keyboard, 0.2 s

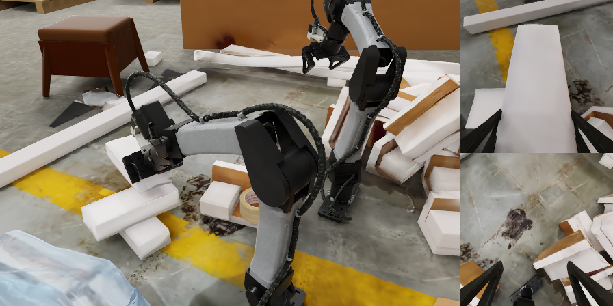R 281 370 1080, -15 87 47, 94 -2 33, 93. L -209 507 725, -44 68 58, 80 1 60, 88. Camera 684, 0 54 84, 100 0 0

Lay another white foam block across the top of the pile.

L> a3 f7 s46 q3 x5
